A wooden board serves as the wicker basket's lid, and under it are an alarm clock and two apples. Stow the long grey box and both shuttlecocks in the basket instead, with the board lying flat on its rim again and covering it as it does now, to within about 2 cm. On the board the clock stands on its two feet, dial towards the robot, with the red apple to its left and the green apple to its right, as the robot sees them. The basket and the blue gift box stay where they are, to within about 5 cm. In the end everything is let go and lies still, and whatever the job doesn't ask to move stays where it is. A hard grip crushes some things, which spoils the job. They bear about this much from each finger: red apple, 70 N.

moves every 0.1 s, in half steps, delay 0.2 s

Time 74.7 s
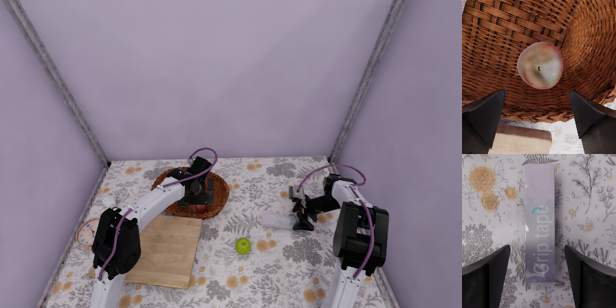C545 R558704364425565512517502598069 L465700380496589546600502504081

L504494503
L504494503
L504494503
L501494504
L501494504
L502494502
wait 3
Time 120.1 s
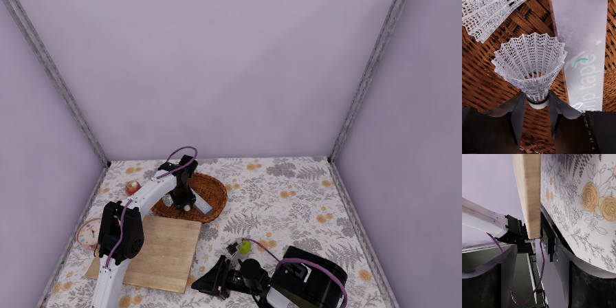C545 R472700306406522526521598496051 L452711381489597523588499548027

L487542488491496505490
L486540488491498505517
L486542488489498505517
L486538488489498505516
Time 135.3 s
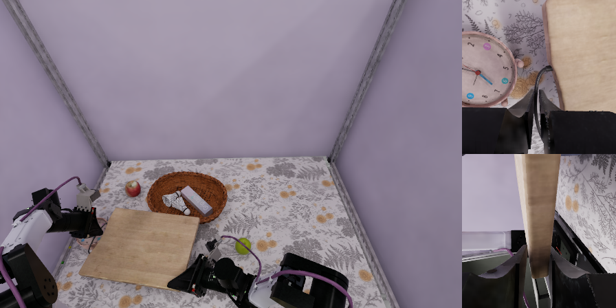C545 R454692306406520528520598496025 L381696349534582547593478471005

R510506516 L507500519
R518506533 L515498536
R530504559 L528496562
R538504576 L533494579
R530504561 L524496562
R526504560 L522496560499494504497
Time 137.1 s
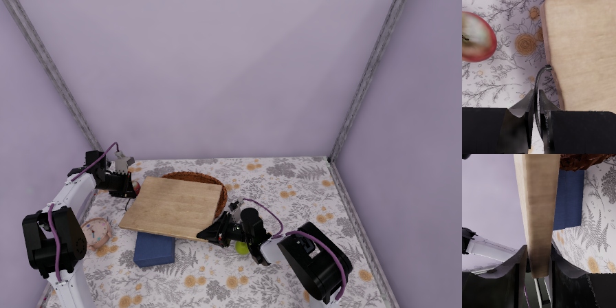C545 R473691346407521531520598493025 L402696391539580546591475468005

R529498565504492501490 L520492557496494512497
R528500560504492501490 L517492555496494512497
R525502554504492501490 L514494546496492512497
R522504545504492501490 L511498536496492512497
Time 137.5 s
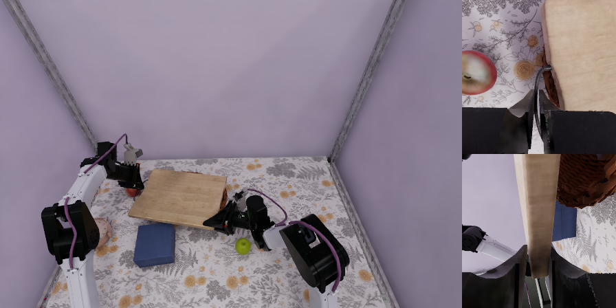C545 R478691355407521531520598492025 L406696401539580546591475467005

R519504541504490501490 L508496531496492512497
R512502530506492501490 L501492520496492512497
R506500517508492501490 L497488510498492512497
R501508504508492501490 L492498497498494512497
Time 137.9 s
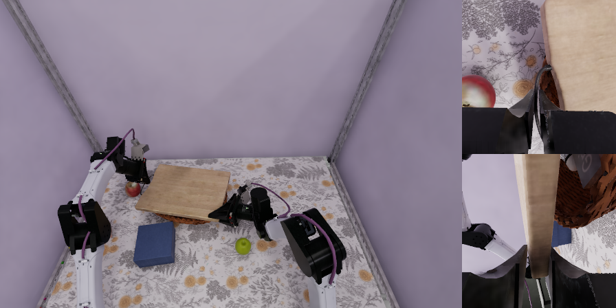C545 R481692363407522531520598491025 L410698409539580545591474468005

R498518502508492501490 L487504492498492512497
R498518502508492501490 L487504494500492512497
R498522502508492501490 L489510494500492512497
R498518502512492502490 L489500494502494512497
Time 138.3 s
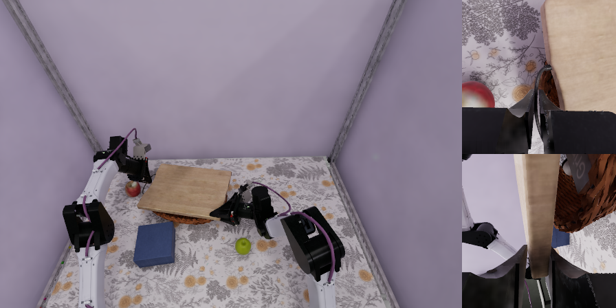C545 R482694364407523530521597489025 L410702410539581544591473468005

R498514500510492503490 L487498492500494514497
R498516498508492503490 L487502488498494514497
R499518496508492503490 L487506488498494514497
R499520496506492501490 L488512486498494514497
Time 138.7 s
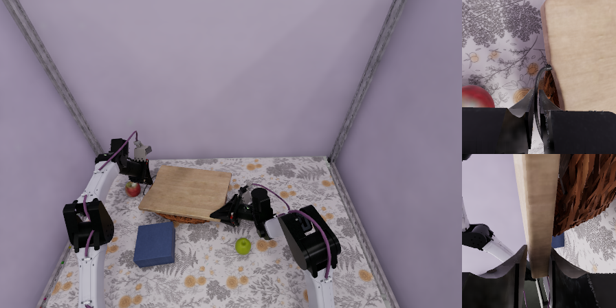C545 R482697365408522531521597491025 L410703411539580546591474468005

R499524496506492501490 L490516486496494514497
R499522494506492501490 L490516486496494514497
R497520494504492501490 L489516488496494514497
R497518494504492501490 L489516488496494514497
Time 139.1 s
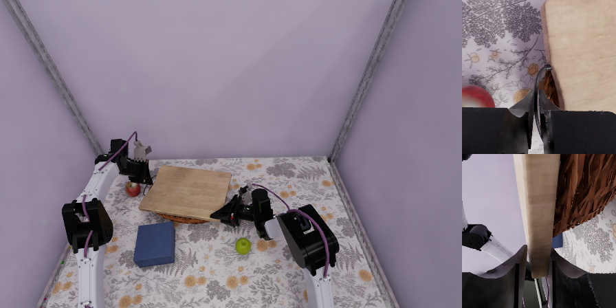C545 R482698365407521531520598492025 L410703411539579547591474468005

R497518494504492501490 L487518488496494514497
R497518495504494501490 L487518488496494514497
R497516495504494501490 L489516488496494514497
R497514495504494499490 L487518488494494513497
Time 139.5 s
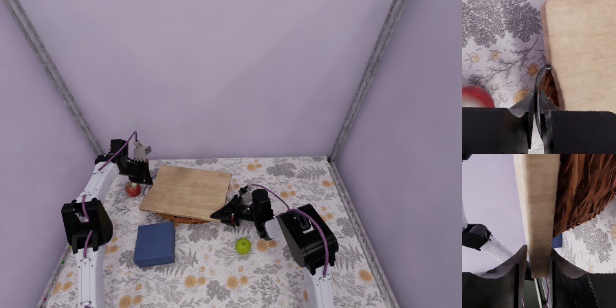C545 R482698365407521531519598492025 L410703410539579547591474468005

R498512498 L485518490494496513497
R496508497 L483518492494496513497
R498508498 L483518492494496511497
R498508498 L483518492494496511497
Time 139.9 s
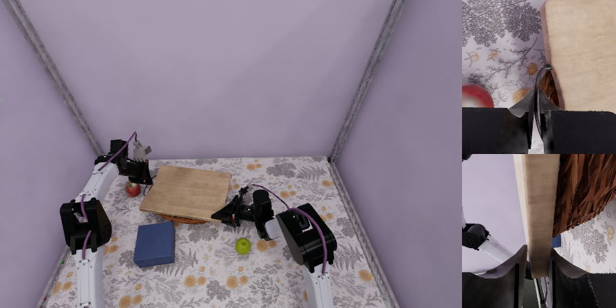C545 R483699365407520530519598493025 L411702410538579548591475469005

R498508498 L485518492493496509497
R498508498 L487516492493496509497
R496506497 L491516493493498505497
R496506497 L493516493493498505497
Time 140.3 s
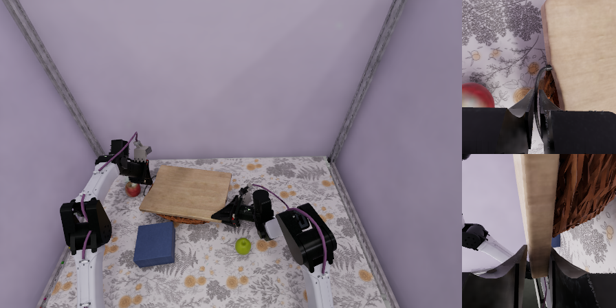C545 R483699365407520530519598494025 L410702410536580548592477469005

R496506497 L493516493494500503496
R496506497 L493514493
R496506497 L493514495
R496504497 L495514495
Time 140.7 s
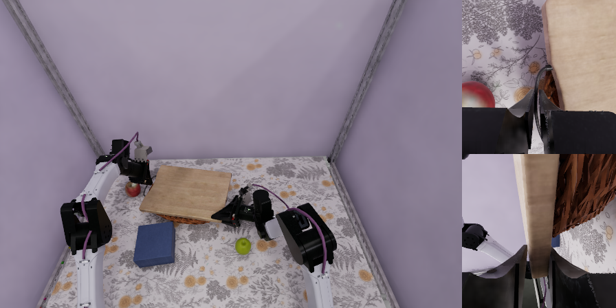C545 R483699365406520529519598495025 L410702410534581548593479469005

R496504497 L494514497
R496504497 L494512497
R496504497 L494512497
R496504497 L496512497
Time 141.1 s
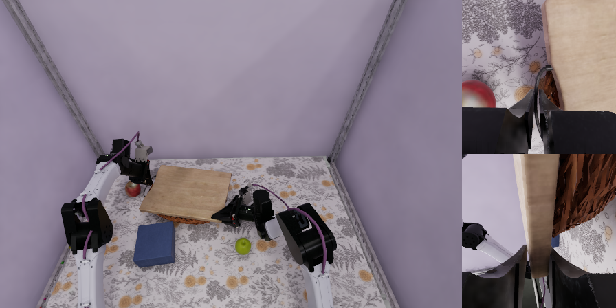C545 R483699365406520529519598495025 L410702410534582547593479469005

R496504497 L496512497
R496504497 L496512497
R496504497 L496512497
R496504497 L496512497
R496504497 L496510497
R496504497 L496512497
R496504497 L496512497
R496504497 L496510497
R496504497 L496510497
R498504498498500498517 L494506501
R498502498498500498517 L492502503
R498502498498500498540 L492502503498498498514
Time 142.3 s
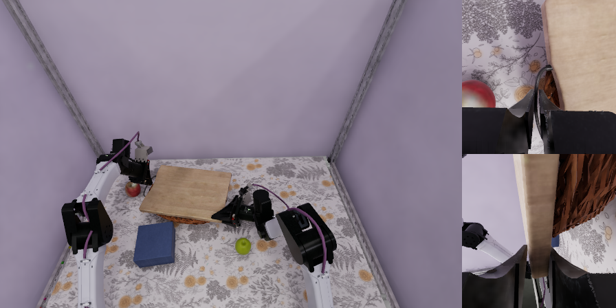C545 R483699365406520529519598495025 L410702410534582547593479469005

R496488497504498503530 L492504503500498500506
R496482499505496505521 L492504503
R494470499511494508500 L501490506504500499495
R496466499511494508500 L497490508
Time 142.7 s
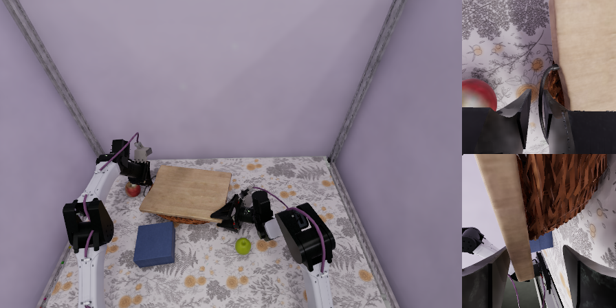C545 R484704365408526530523597489068 L410704409535583544593477470012

R496466499511494508500 L497490508506500503500
R496468499511494508500 L497490508506500503500
R496470499509496507500 L497490508506500503505
R498476502507498505500 L497490506506500503505
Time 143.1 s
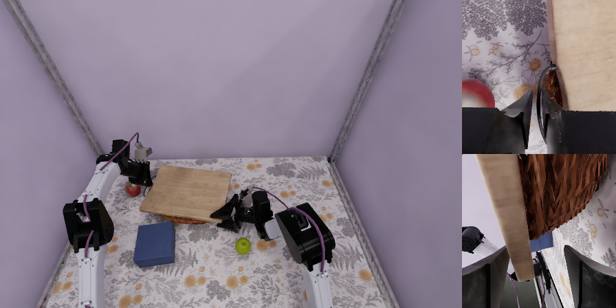C545 R483703365408524530522597491068 L410704409535582544593476470011

R500482502 L497490506
R500486502 L501488506
R500488502 L501486506
R500490502 L501486504
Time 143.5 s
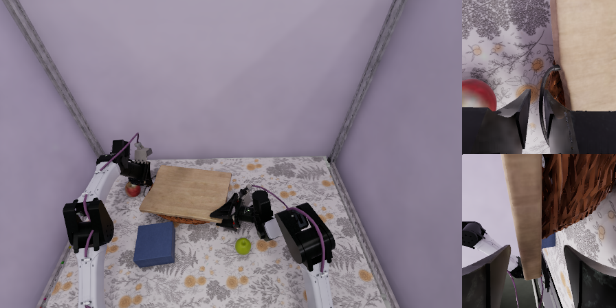C545 R483701365407521529521598494068 L409705409534583544593477471016

R529486496 L495470495
R556484490 L488454484
R583484481 L481440475
R601496473 L476426466
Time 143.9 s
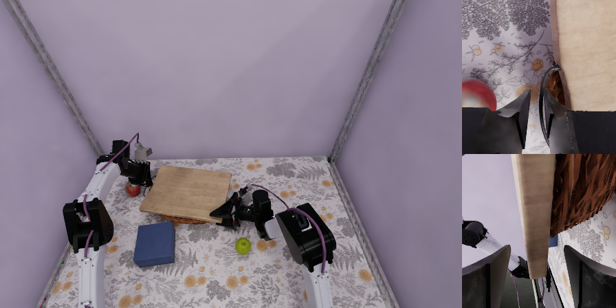C545 R483699365406520529519598496068 L409705409534583545593478471016

R580512473493500495500 L476424466
R560514462498496482510 L470408466504498501500
R545512454504494468510 L468390467508496501500
R534508444512492457507 L457374476513488508540
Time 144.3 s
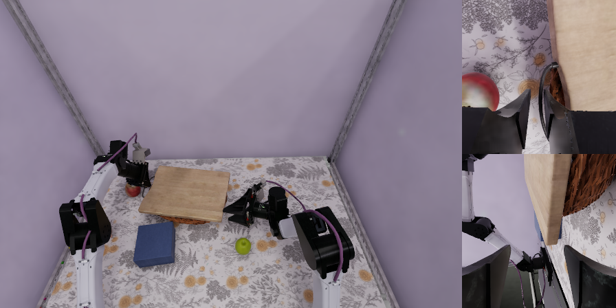C545 R496692365407518532518598499069 L407703407533583545593478471016

R532510446515494452500 L445360486518480517540
R526534457508496457500 L454372494518482515540
R528554461505500452500 L470398498512482514527
R528558459505500448500 L484424502506480515522
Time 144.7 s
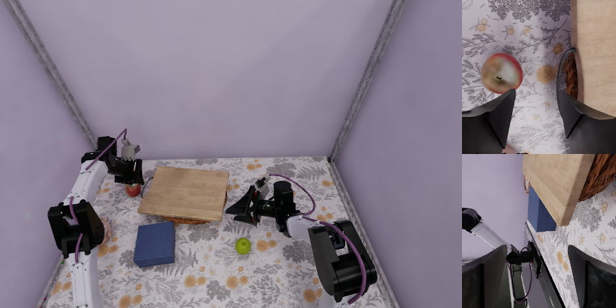C545 R500684359409527532533593514077 L393693405519584551598490481059

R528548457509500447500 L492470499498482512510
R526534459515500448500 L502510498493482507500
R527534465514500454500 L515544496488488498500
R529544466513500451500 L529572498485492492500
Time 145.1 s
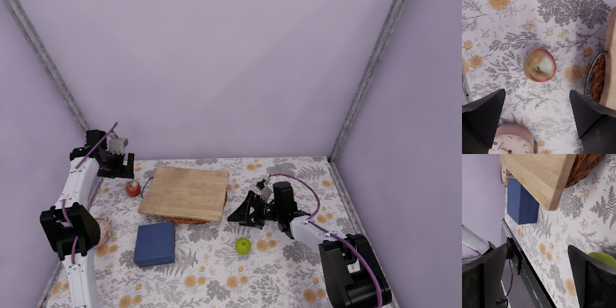C545 R503685353416542535550584521077 L385687406502584554599504491081

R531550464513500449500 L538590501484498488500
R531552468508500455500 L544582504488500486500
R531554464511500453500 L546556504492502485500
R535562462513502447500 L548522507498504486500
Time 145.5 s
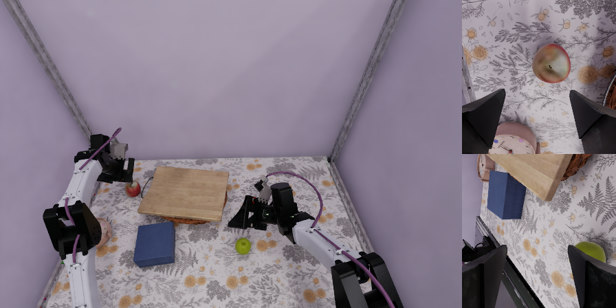C545 R504684350424551540564570532077 L382698405496588547600507495081

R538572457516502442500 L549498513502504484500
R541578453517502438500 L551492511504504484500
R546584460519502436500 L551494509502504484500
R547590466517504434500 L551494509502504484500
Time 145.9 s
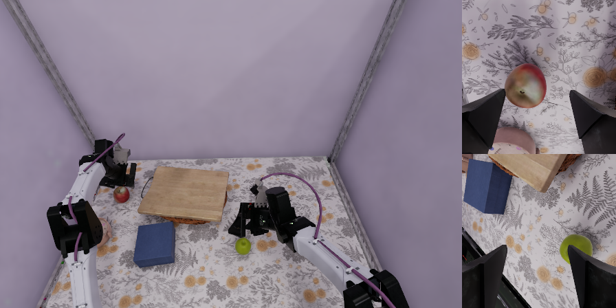C545 R505685345433559546575552541077 L382702405496589546600507496081

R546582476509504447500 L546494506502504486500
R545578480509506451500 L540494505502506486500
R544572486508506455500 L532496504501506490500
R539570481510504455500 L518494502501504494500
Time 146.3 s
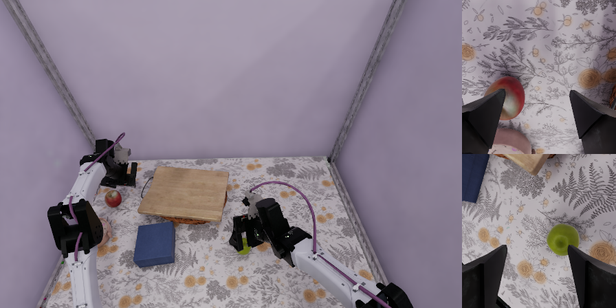C545 R507690341444565552582533546077 L384702405498589546600504496081

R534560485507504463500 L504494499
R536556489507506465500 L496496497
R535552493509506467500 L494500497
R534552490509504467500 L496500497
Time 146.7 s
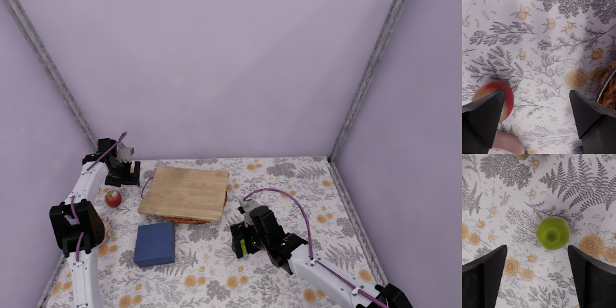C545 R509695339455569556586518548077 L388701406503588547600500494081

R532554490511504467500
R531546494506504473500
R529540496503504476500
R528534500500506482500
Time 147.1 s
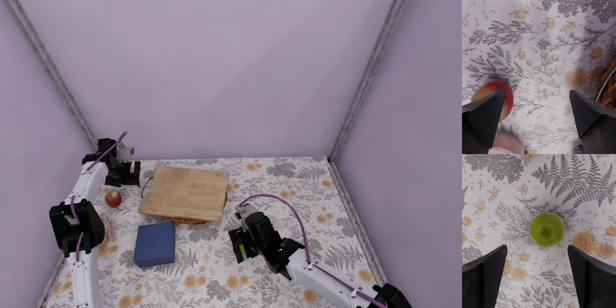C545 R510697338460570559587508549077 L388701406503588547600500494081

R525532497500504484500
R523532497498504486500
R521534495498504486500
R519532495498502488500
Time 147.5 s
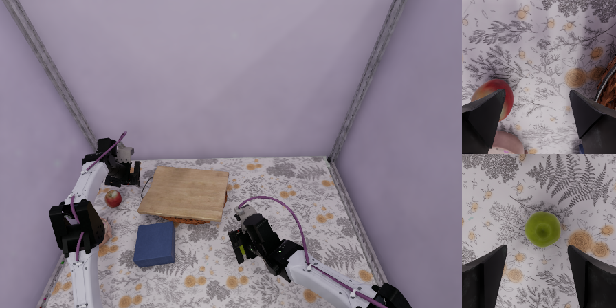C545 R511698338463570561587504549077 L388701406503588547600500494081

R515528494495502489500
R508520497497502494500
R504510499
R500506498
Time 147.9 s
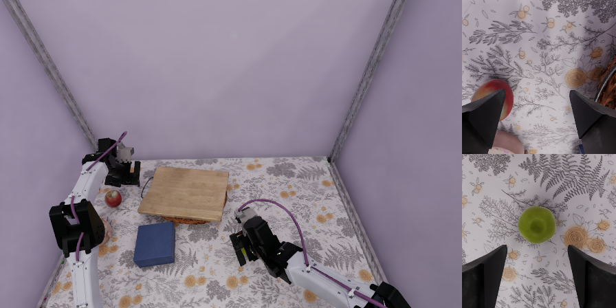C545 R513701338467572561588500548077 L388701406503588547600500494081

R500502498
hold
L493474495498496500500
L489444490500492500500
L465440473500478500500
